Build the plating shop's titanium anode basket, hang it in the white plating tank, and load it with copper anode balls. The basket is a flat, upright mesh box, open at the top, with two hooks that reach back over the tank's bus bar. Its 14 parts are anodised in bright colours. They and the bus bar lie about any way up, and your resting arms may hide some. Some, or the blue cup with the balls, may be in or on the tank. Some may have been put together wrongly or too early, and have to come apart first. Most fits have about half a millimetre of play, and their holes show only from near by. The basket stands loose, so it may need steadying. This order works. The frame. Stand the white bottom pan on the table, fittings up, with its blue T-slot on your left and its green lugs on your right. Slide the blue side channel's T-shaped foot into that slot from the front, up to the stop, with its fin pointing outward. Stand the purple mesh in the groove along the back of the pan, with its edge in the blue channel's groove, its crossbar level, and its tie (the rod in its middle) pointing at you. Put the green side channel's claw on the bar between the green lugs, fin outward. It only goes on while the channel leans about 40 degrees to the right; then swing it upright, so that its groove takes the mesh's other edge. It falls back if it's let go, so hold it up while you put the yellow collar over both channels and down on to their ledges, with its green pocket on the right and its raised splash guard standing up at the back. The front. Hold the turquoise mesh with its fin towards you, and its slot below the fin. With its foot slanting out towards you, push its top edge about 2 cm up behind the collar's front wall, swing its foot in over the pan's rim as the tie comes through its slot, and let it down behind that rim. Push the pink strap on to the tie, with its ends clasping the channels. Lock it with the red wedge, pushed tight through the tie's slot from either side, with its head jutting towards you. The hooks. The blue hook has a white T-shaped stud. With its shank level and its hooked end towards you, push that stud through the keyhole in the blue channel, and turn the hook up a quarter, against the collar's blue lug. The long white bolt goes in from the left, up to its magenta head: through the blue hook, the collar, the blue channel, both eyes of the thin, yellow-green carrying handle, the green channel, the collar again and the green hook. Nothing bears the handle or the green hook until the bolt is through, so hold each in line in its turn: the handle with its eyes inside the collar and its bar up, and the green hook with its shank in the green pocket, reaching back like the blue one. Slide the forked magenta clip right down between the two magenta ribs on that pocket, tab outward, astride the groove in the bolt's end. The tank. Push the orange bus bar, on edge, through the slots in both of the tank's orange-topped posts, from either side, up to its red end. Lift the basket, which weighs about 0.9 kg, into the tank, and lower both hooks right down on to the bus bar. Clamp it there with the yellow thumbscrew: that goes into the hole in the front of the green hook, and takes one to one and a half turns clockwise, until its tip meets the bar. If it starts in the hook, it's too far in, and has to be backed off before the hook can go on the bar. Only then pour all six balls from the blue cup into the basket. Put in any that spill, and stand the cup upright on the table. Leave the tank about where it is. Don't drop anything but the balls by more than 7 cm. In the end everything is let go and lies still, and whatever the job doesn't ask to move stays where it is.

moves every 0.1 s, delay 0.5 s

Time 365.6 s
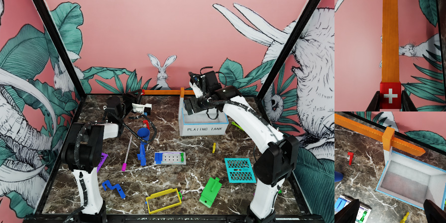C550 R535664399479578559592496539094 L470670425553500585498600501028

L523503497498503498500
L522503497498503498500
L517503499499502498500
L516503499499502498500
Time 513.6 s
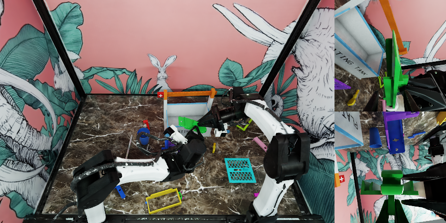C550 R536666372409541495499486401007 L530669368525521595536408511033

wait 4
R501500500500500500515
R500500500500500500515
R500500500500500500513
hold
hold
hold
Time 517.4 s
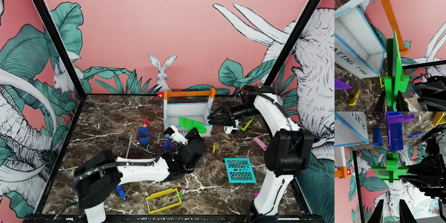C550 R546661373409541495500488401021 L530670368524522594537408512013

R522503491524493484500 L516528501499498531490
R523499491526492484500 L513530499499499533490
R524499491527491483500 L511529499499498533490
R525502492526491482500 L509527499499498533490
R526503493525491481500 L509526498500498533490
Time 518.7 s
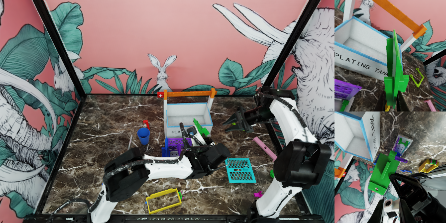C550 R565667368429570507520531407021 L540682369508532595585448510013

R533499494520487476500 L500523493501500536490
R535498495519487476500 L500521493502500536490
R535497495518487475500 L499521492502500536490
R536497494516487474500 L498520492503500536490
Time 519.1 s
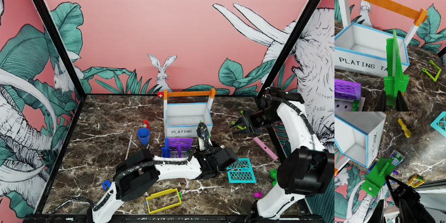C550 R573668365441579513536541416021 L543687369501533595596473509013

R536496493516486474500 L498519492503500536490
R537495492514486473500 L497517492503501536490
R538494492514486473500 L497516492503501536490
R538492492512486472500 L497516491503501535490
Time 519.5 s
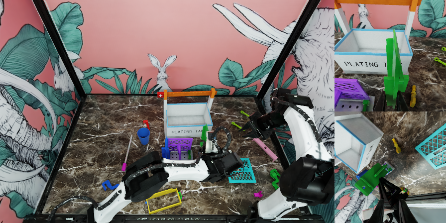C550 R582668362455587519553543427021 L546692367495532595600500506013

R539492491511486472500 L497516491504501535490
R539490491510487471500 L494519491504501533490
R538490490509487472500 L490520491504501531490
R529490495508490478500 L490516493504500525490
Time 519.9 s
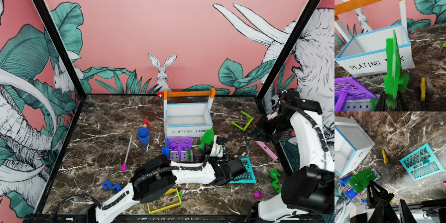C550 R591668358471593523571537440021 L548696366490529595596526502014

R526490496506492480500 L490513495504499519490
R524491498506493482500 L490512496504499515490
R523491497505494483500 L490513496504499513490
R522490498506495484500 L490513496503498511490
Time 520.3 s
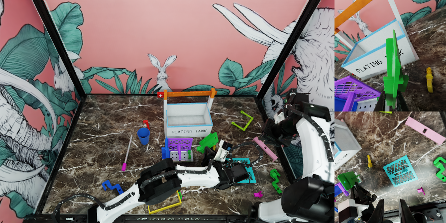C550 R601667353489596526585523452021 L549700364486526596587550499014

R518489500506496486500 L492510496503498509490
R513491503506498490500 L492510497504498508490
R510492505506499492500 L492511497504498508490
R508492506506500494500 L491512497504498507490
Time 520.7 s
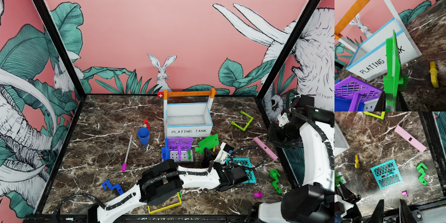C550 R606666350501596527591510460021 L548702363485523596581559498014

R508492506506501494500 L489514497504498508490
R507492506506501495500 L488515497504499508490
R506493505505501495500 L489513497504499507490
R504495504504501497500 L491508498504498506490
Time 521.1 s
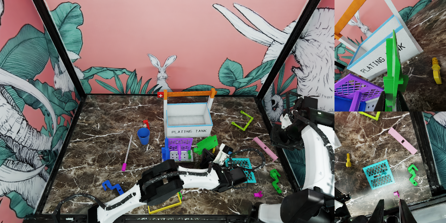C550 R609666348507596527594503465021 L547703363484523596579561498014

R502498503 L495499499504498504490
L496497499504498503490
L496497499504498503490
L496497499504498503490
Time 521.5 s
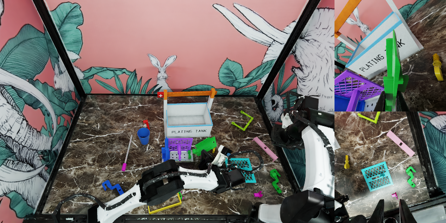C550 R610665349510595529594501465021 L545706362484523596578563498014

L495497499504498504490
L496497499504498503490
L497499499503499503490
L498501499502499502490
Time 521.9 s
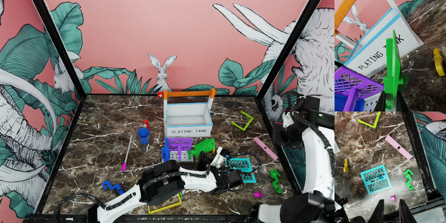C550 R611664349512594532594500465021 L545708362484523596577564497014

L499503499
L500504499
L501505499
L501505499
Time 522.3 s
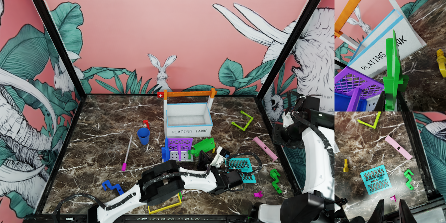C550 R611664349512594532594500465021 L544707362482520596576565500014

L501503499
hold
hold
hold
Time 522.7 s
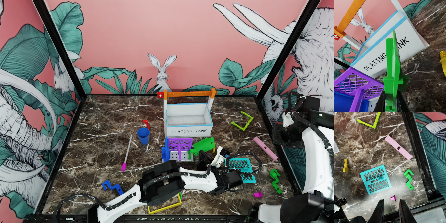C550 R611664349512594532594500465021 L543706362481518596575566502014

hold
hold
L499501498
L498502495
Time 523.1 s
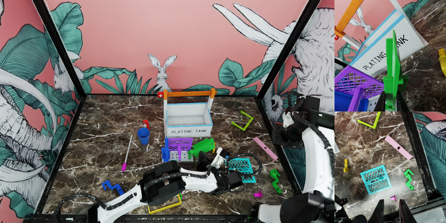C550 R611664349512594532593500464021 L544707362481519596575566502014

L498502495
L498501496
L498501499
L498500500
L498501501
L498501501
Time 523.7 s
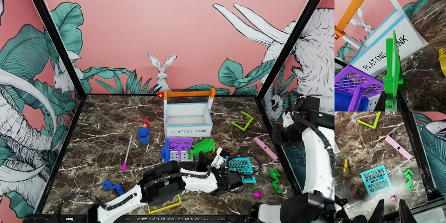C550 R611664349512594532593500464021 L543707361481519596575566502014

hold
hold
hold
hold
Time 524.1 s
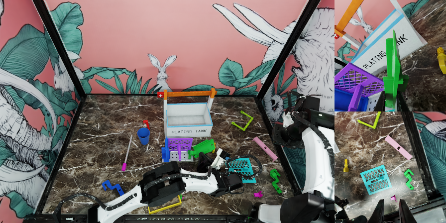C550 R611664349512594532593500464021 L543707361482519597575566502014

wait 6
L500498501
L500497501500501499490
L500497501
L500497500
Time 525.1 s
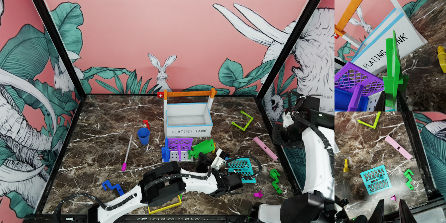C550 R611664349512594532593500464021 L543708361482519597575566501014

L503493500
L504492500499501496490
L504492501499501496490
L503492501499501496490
L503492500499501496490
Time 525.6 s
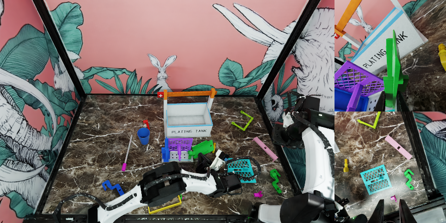C550 R611664349512594532593500464021 L542709361482517597574568502014

L502495500
hold
L499502500
L499503500
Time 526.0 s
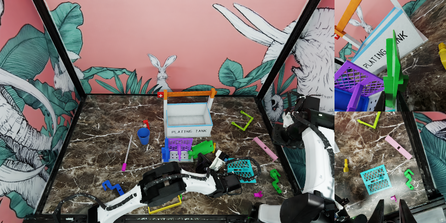C550 R611664349512594532593500464021 L542709361482517597574567502014

L499502500
hold
hold
L498503500
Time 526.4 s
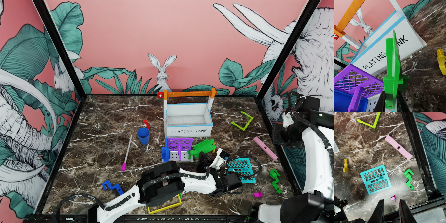C550 R611664349512594532593500464021 L543707361483519597576564501014

L496505500
L495506500
L495505500
L495504501
L496504501
L496503501
